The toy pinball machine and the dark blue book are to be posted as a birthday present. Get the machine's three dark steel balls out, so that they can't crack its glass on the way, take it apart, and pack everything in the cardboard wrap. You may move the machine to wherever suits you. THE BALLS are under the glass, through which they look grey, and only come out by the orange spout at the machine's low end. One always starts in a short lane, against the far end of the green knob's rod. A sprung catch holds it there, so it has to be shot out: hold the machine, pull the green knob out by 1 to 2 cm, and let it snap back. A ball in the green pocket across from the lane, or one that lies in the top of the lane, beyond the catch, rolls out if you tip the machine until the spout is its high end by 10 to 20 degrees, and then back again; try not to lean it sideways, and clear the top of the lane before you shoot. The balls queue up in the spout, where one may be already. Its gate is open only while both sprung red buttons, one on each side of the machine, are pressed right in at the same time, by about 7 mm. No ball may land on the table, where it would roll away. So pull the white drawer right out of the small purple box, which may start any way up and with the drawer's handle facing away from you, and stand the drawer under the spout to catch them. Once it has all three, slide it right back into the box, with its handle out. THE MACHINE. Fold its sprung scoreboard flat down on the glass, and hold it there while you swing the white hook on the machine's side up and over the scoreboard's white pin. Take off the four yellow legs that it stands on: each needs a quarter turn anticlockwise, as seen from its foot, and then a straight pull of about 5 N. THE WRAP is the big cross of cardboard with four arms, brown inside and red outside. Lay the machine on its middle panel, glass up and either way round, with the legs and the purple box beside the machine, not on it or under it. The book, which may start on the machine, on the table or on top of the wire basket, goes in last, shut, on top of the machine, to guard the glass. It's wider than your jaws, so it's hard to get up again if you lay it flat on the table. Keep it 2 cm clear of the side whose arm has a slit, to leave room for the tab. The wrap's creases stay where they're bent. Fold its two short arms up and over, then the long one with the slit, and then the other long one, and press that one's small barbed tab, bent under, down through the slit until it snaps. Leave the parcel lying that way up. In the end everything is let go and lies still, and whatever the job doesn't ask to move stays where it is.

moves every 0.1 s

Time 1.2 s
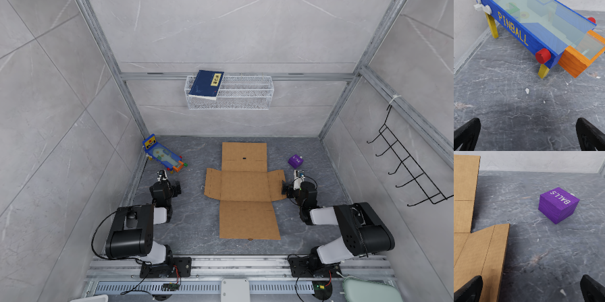C551 R584710373503544590600496499094 L422712370478549584597503524094

L499482506499496499500
L498465512498493498500
L496445520499489498500
L495436523500486498500
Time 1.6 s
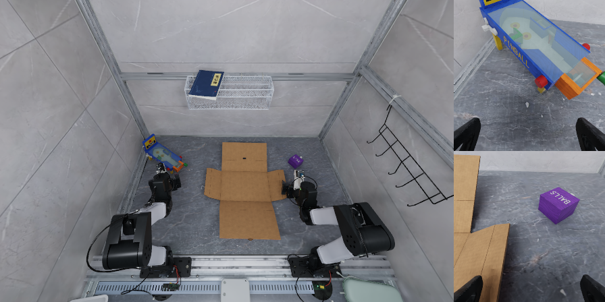C551 R584710373503544590600496499094 L422701376474548584596502529094

L493448521495482496500
L492461520491478495500
L490477522489475494500
L489492523488474494500
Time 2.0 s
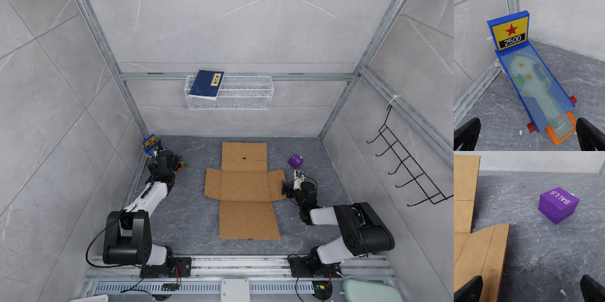C551 R584710373503544590600496499094 L422684386464550579590498543094

L488511520488473494500
L487518519489472495500
L489519518492474496500
L490516516494476497500
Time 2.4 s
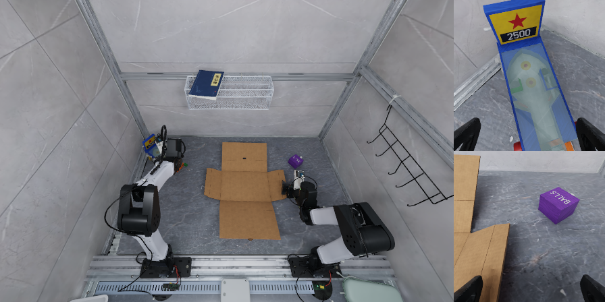C551 R584710373503544590600496499094 L420689396450560562578499563094

L491512511496480497500
L492506505497485499500
L493504503497487499500
L494503503497488500500
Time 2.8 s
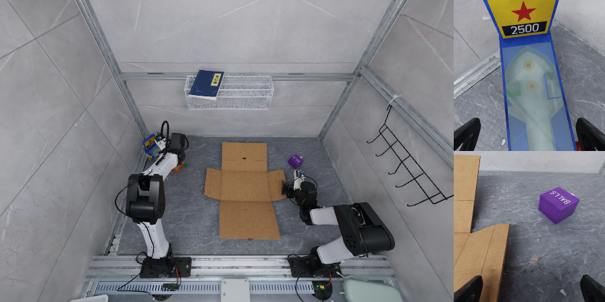C551 R584710373503544590600496499094 L419693401444565551567499575094

L495503505498489500500
L496505504497491501500
L496505502497492501500
L496503503497492501500
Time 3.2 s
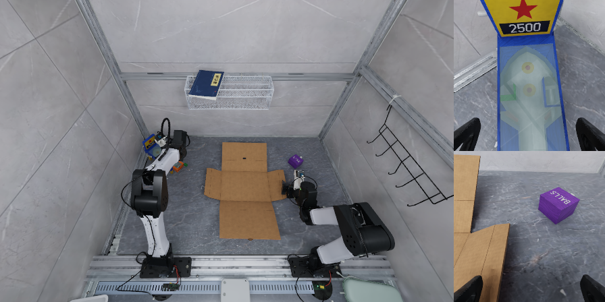C551 R584710373503544590600496499094 L418695404441566547562499579094

L497502503497492501500
L497501502498493502500
L497500499498495502500
L497500496498496503500
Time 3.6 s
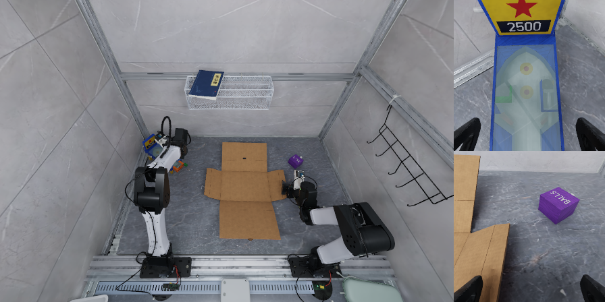C551 R584710373503544590600496499094 L418696406440567543558499582094

L497498497498497503500
L497497498498497503500
L498497498498498503500
L498498498499498503500
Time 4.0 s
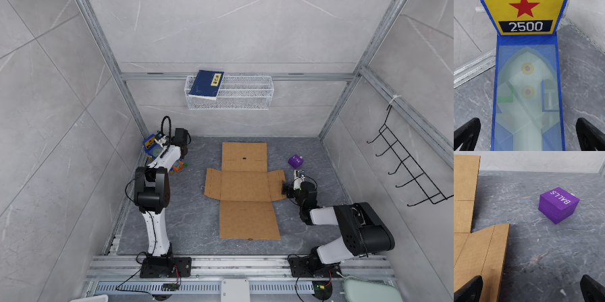C551 R584710373503544590600496499094 L418696406440567543557499582094

L498498498499498503500
L498498498498498503500
L498498498498498503500
L498498498499498503500
L498498498499498503500
L498498498499498503500
L498498498499498503500
L498498498499498503500
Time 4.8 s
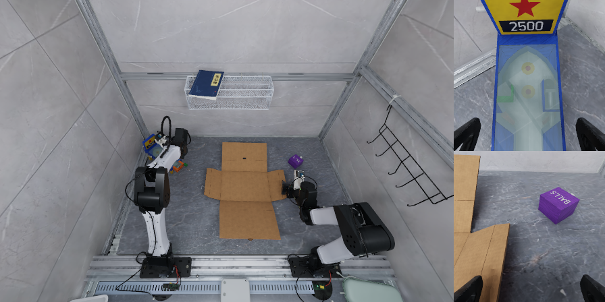C551 R584710373503544590600496499094 L418696405439567542557499582094

L498498498499498503500
L498499499499498502500
L498499499
hold
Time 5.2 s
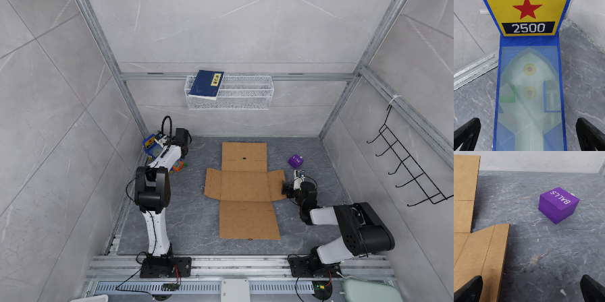C551 R584710373503544590600496499094 L417696405438567541556501583094

hold
hold
hold
L497507503501500499500
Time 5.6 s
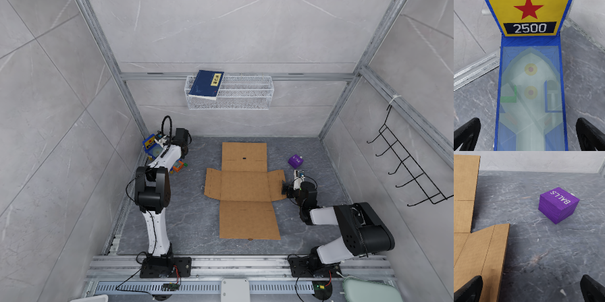C551 R584710373503544590600496499094 L417696405437566541556501583094

L495515506503500498500
L495515505
L494519506
L492521506
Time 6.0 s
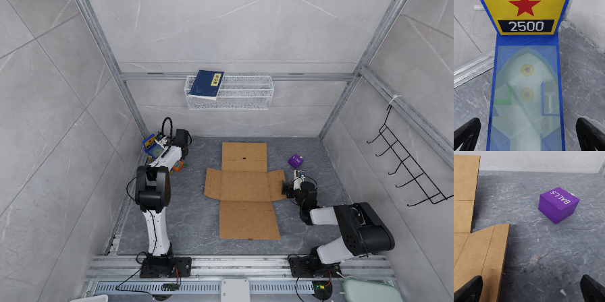C551 R584710373503544590600496499094 L417698407437565542555499583094

L491521506
L493519504
L495516503500503498500
L496515504500503498500
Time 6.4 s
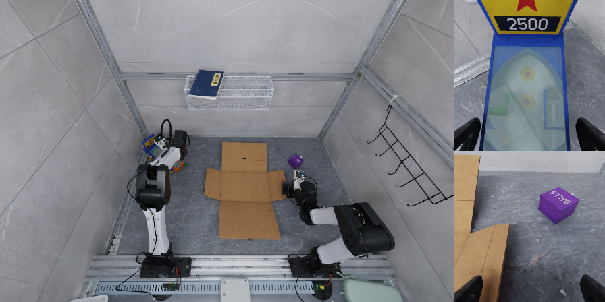C551 R584710373503544590600496499094 L415701408437565542554498584094

L495516504499503498500
L495516504499503498500
L495517504499503498500
L496515504499503498500
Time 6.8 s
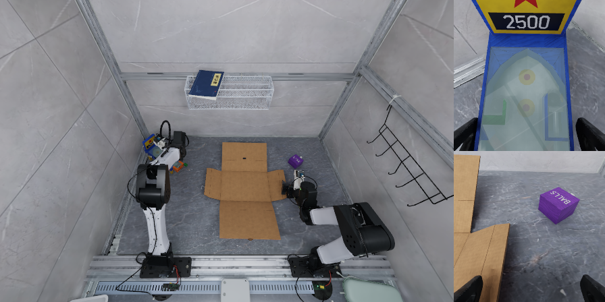C551 R584710373503544590600496499094 L413703409437565543554497584094

L497513502499502498500
L499512501499502498500
L499510500499503498500
L500508501499503498500
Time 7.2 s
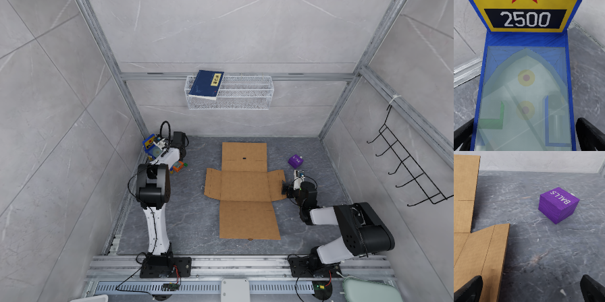C551 R584710373503544590600496499094 L412704410437565543554498584094

L500508500499502498500
L499509500499502497500
L500509500499502497500
L499509500499502498500
L499508499499502498500
L500508499499502498500
L499508500499502498500
L499508500499502498500
L499508499499502498500
L499508499499502498500
L499508500499502498500
L499508499499502498500
L499508499499502498500
L499508500499502498500
L499508500499502498500
L499508500499502498500
L499508500499502498500
L499508499499502498500
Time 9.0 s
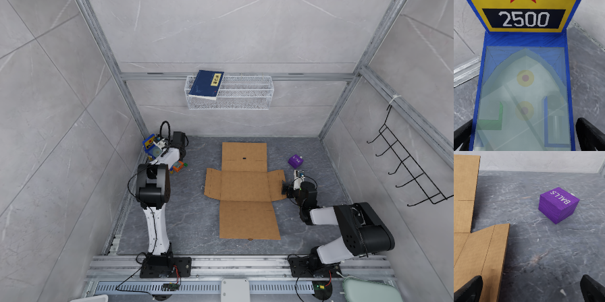C551 R584710373503544590600496499094 L412705410437565543555497584094

L500508499499502498500
L501507499
L501504500
L501504500
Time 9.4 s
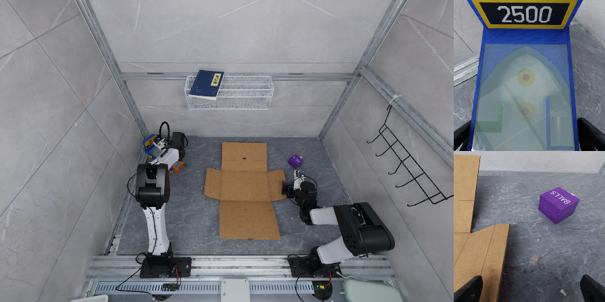C551 R584710373503544590600496499094 L412705410438566543555497583094

L501504500
L501504499
L501504499499501499476
L501504499499501499476
L501504500499501499487
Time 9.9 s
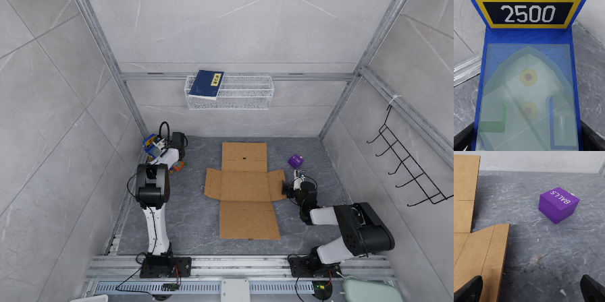C551 R584710373503544590600496499094 L412705410438566543555497583084

L501504499499501499487
L502504499499501499487
L502489499
L501474499
L502472500
L502459501
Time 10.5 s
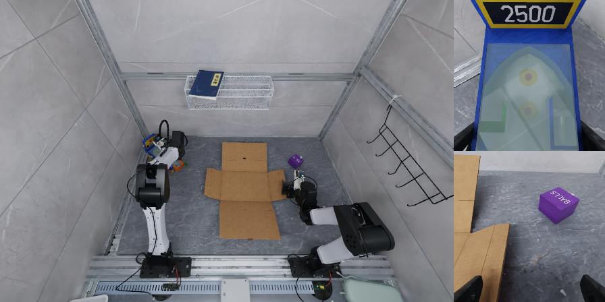C551 R584710373503544590600496499094 L412705409439568541556500583084

L501446502503501500490
L500442503505500501490
L512443501506503501490
L525447496505507501490
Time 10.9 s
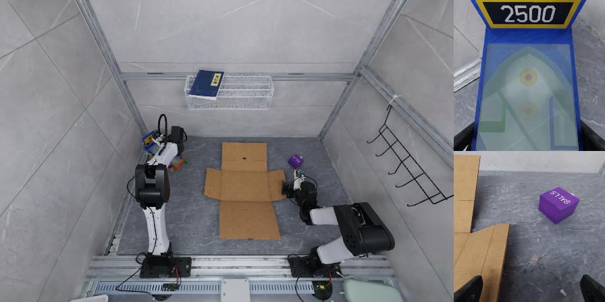C551 R584710373503544590600496499094 L414700408441572538557504582084

L533450491504509500490
L542445490505511499490
L544441489507512499490
L542442488507511499490
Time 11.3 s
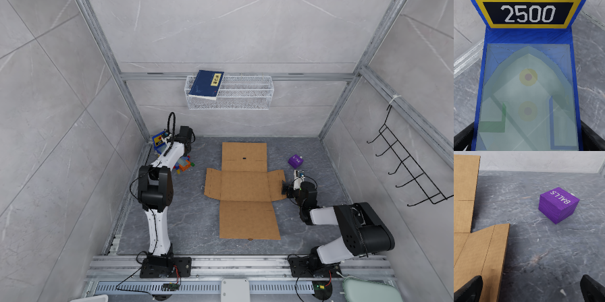C551 R584710373503544590600496499094 L428696405448576540567507574084

L540446486506511499490
L539451485504511499490
L539453484504511498490
L540451484504511498490
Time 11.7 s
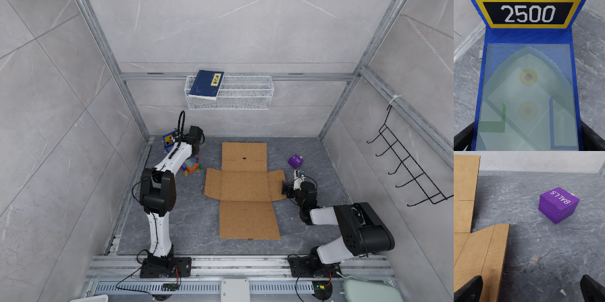C551 R584710373503544590600496499094 L441694400455579542576509564084

L540447486505511497490
L540444487506511497490
L540442488507511496490
L540442487507511496490
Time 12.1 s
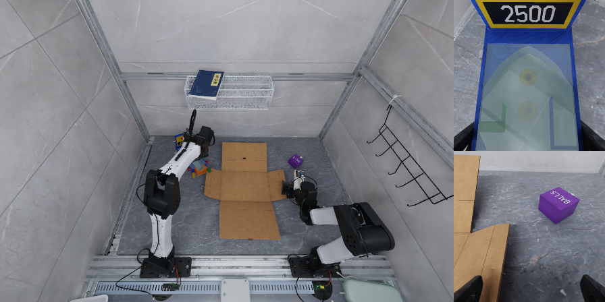C551 R584710373503544590600496499094 L455690395462583542584511554084

L540444486506511496490
L540446485505512496490
L540450484505512496490
L540455483503512496490
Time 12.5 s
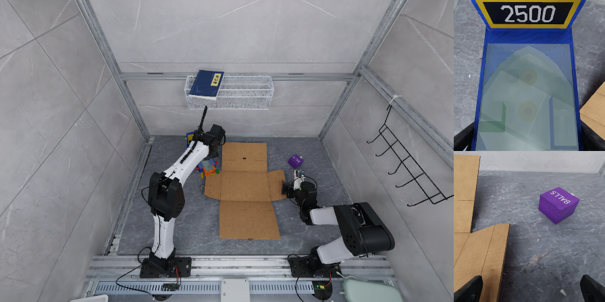C551 R584710373503544590600496499094 L469684391471585544590509542084

L540460483502511496490
L541464484502511496490
L541472485501511496490
L541482485498512497490
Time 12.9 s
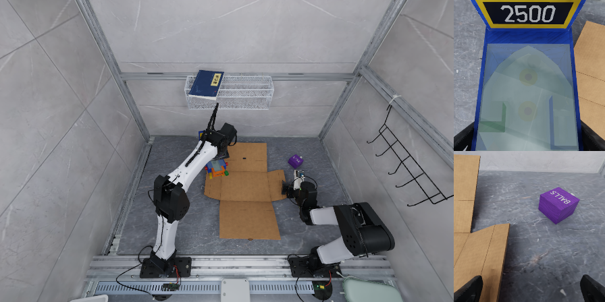C551 R584710373503544590600496499094 L483677386480587545595507530084

L542486485498512497490
L542485485498512496490
R500488500 L542486484499512496490
R500475500 L542486484499512496490
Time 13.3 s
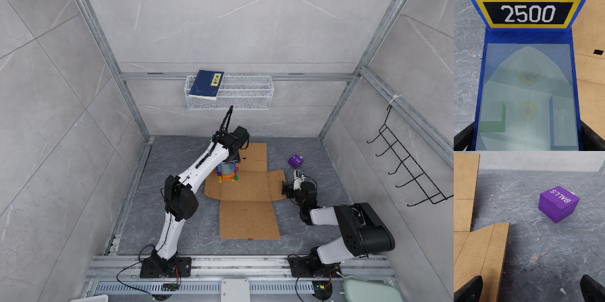C551 R584710373503545589600495499094 L495679382486590541598507519084

R500463501 L542488484499512496490
R497460499500496500500 L542492485499512495490
R494471494496492500500 L541495485499512495490
R492482489493489499500 L541496485499512495490
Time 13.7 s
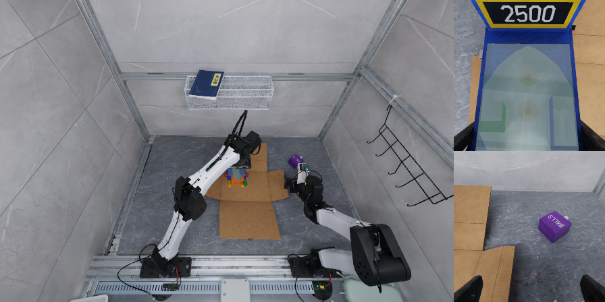C551 R583695373500540592600496501094 L510683376493593537600505505084

R488491486492484498500 L528491491501509495490
R484494485492479498500 L516485496503505496490
R481496484492475499500 L505480499504502496490
R478494483493473499500 L502478502505501496490
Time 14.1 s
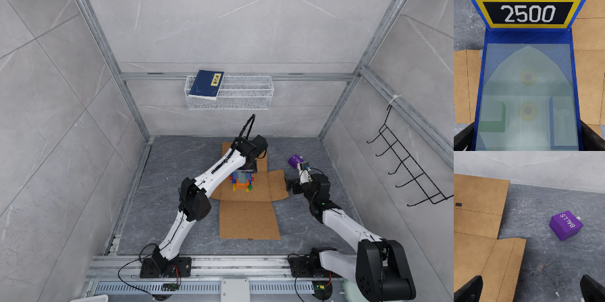C551 R581693370488546588599496516094 L516686373496594534600505498084

R475492483494471500500 L501478503505500496490
R474491481495470500500 L501478503505500496490
R474491481495470500500 L504487501511500496490
R474491479495470500500 L506497499518500496490
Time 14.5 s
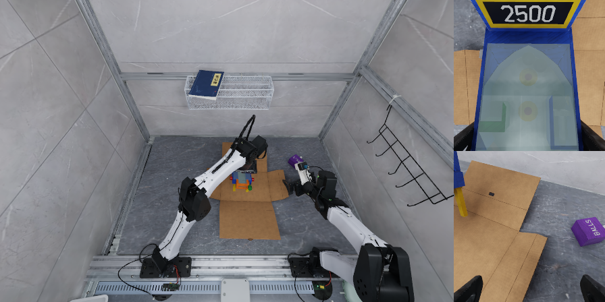C551 R576690367467550580592497540094 L516687373496594534600505498084

R474490478495470500500 L507502498524500496490
R474492477494470501500 L514489503532501492490
R476495477494472501500 L519485510533500490490
R478499478493475501500 L519487514530499489490
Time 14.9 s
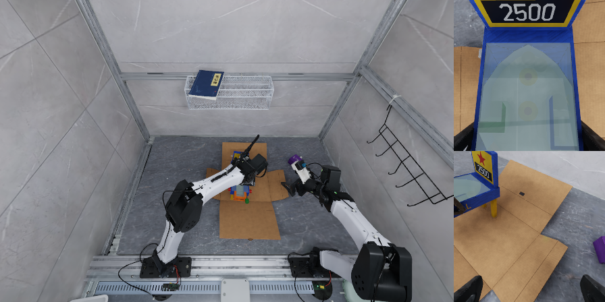C551 R570686363448552568578497562094 L515697367493587548599510495084

R481500478493478502500 L518487515527498489490
R486500482494484502500 L514484513520498490490
R490501486496490502500 L510483509517498492490
R493501488496494502500 L508483507514499493490
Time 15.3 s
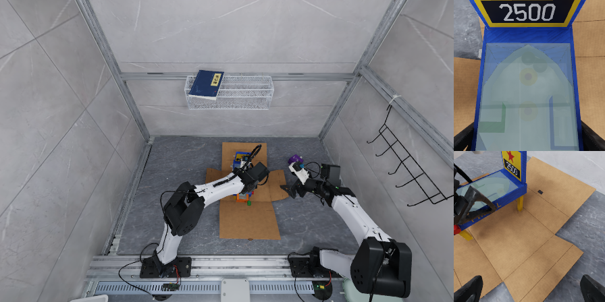C551 R566685360439554557568499574094 L518701370497577563600507497084

R495501491497496503500 L506484504514499494490
R495500492497496503500 L506485502513499494490
R496499493497497503500 L505485501512499494490
R496500494497497503500 L505486501512500495490
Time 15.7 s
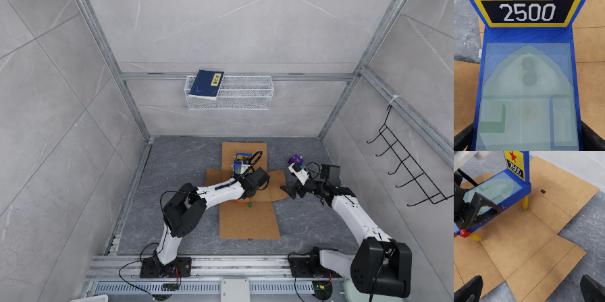C551 R566686359438555556567499575094 L519702370497572569600506498084

R496500494497498503500 L504485501510500495490
R497499495497498503500 L503483501508500495490
R497499495497498503500 L503481501506500496490
R497500495497498503500 L502480501505501496490
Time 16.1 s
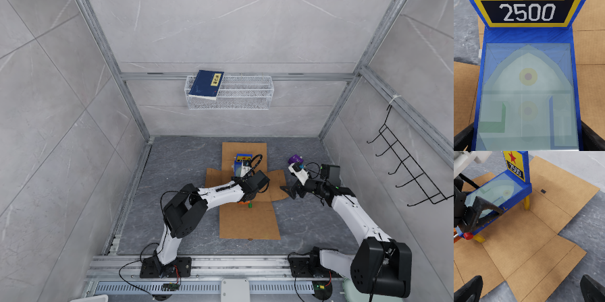C551 R566686359438555556566499575094 L520704370498569572600504499084

R497499495497498503500 L502480501505501497490
R497499495497498503500 L502480501505501497490
R497499495497498502500 L502480500504500497490
R497500495497498502500 L502480500504500496490
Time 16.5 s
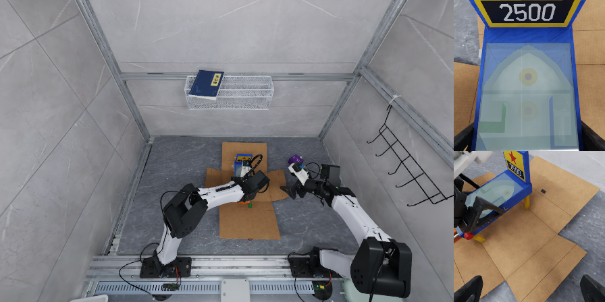C551 R566686359438555556566499575094 L520704370498569572600505498084

R497499495497498503500 L502480501504500496490
R497499495497498503500 L502480500504500496490
R497499495497498503500 L502480501504500496490
R497499495498498503500 L502480501504500496490
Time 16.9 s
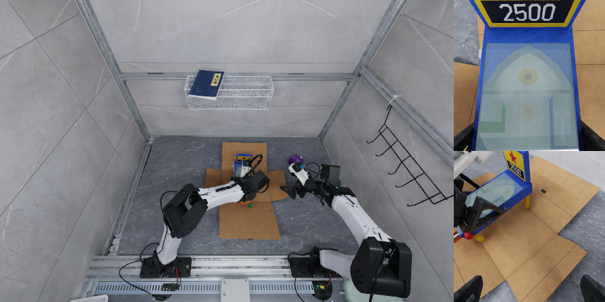C551 R566686359438555556566499575094 L520704370498569572600505498084

R497499495497498502500 L502480500504500496490
R497499495497498502500 L502480500504500496490
R497499495497498503500 L502480500504500496490
R497499495498498503500 L502480501504500496490
R497499495498498503500 L502480501504500496490
R497499495498498502500 L502480501504500496490
R497499495498498502500 L502480501504500496490
R497499495498498502500 L502481501504500496490
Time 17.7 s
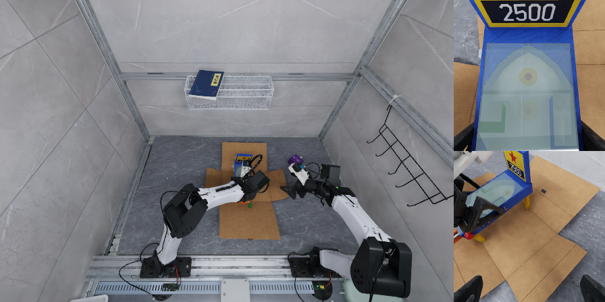C551 R566686359438555556566499575094 L520704370498569572600505498084

R497499495498498503500 L502481500504500497490
R497499495498498503500 L502481501504500497490
R497500496498498502500 L502482502504500497490
R497500496498498502500 L502482502504500497490
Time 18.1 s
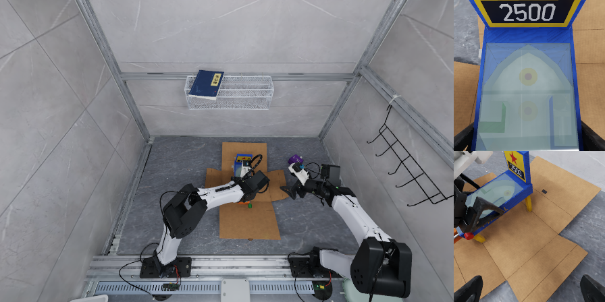C551 R566686359437554555566500575094 L520703369498569572600505498084

R497500496498498502500 L502482502504500496490
R498500496498498502500 L502482502504500496490
R498500496497499502500 L502488502504500497490
R498500496497499502500 L503494502504500497490
R498500496498499502500 L503500503503499497490
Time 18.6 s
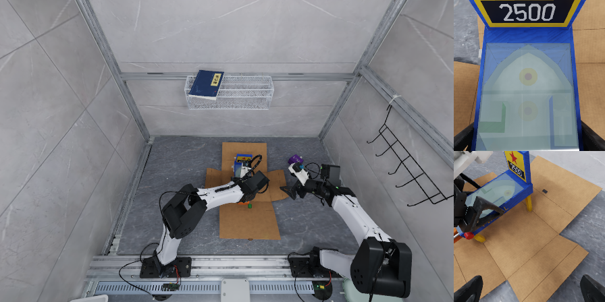C551 R566686359437555555566500575094 L520704369499569573600504498084

R498499497498499502500 L502505502503499497490
R498499497498499502500 L501504502502499498490
R498499497 L501503502
R498499497 L500502501501499499514
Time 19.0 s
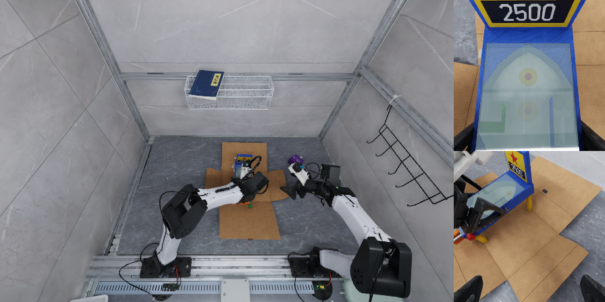C551 R566686359437555555566500575094 L520704370500568574600502498085

R498499497 L500502501501500500512
R498499497 L500502501501500500509
R499499498 L498504500
L498504499
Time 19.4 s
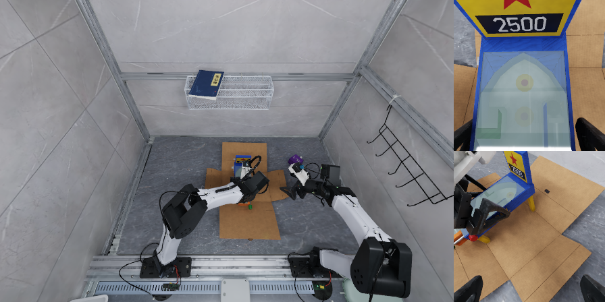C551 R565686358436554554565502576094 L521703370501567574600500498094

L497505499
L497491493
L497477487
L493465483
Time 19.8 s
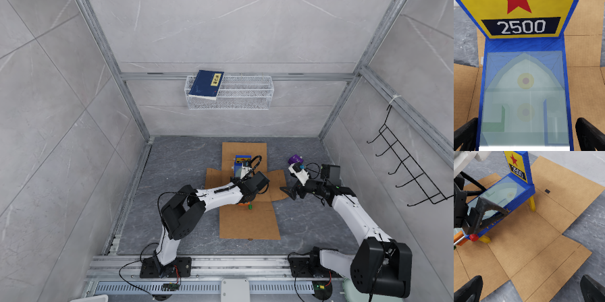C551 R565685358436554554565502576094 L521702369501567574600501497094

L490456482
L489463486
L479470488
L471477489498500503500
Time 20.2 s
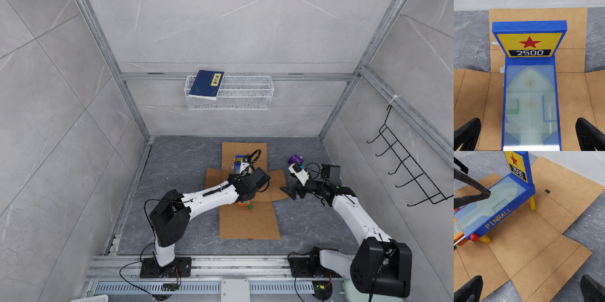C551 R565685358435554554565502576094 L519687365504565576600499496094

L465478488498501503500
L471487490497501504500
R488501501499506499500 L468498489498507504500
R475502501498513499500 L465510486499514505500
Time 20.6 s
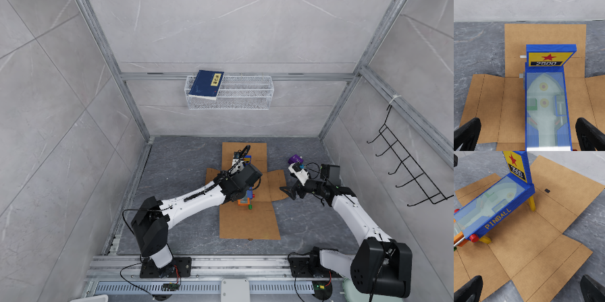C551 R563686358436555554566504575094 L508677361506563577600498494094

R472502502498516498500 L466514484499516505500
R473502505499522498500 L471503487502520500500
R478502512499529498500 L477497489505523497500
R484502513500527498500 L483502490504521498500
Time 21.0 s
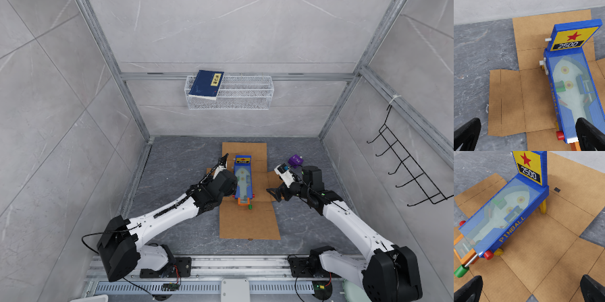C551 R549687355443560556573505568094 L493678356516561577598499480094

R484500514501529498500 L484502489504523498500
R484499516502532498500 L485502489505526498500
R486498516502529499500 L486505489503523499500
R482494517503530500500 L485502487504525499500
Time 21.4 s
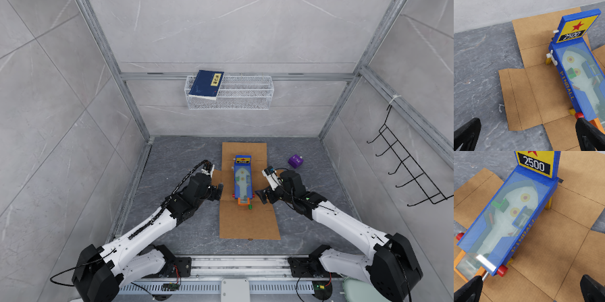C551 R540691355457566562584504554094 L482678352530557576594499465094

R482488521505533500500 L486500486505528498500
R483486519506529501500 L488505486504525498500
R481489515505529500500 L487503483504527498500
R483493513504531500500 L488503480504531498500
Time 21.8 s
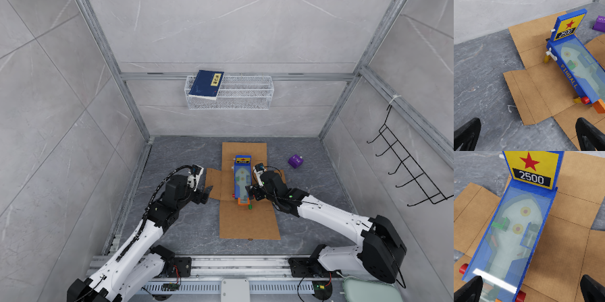C551 R530690358472566569593502535094 L471676350543552574587500451094

R487494511503528499500 L490506481502528498500
R486496507503527499500 L503508483500523499500
R492496507503527498500 L519510484498521498500
R491496507503525498500 L518510488497515498500
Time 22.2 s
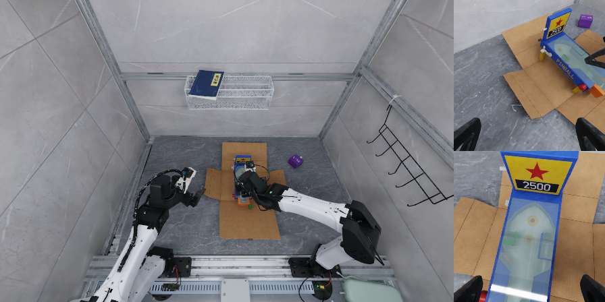C551 R521690360487568572599502516094 L467675347553549570579502439094

R494498503503521497500 L513510492496510498500
R504502504504517497500 L510509495496508498500
R509505506504513497500 L508509496496506498500
R510506507505510497500 L508509496496506498500
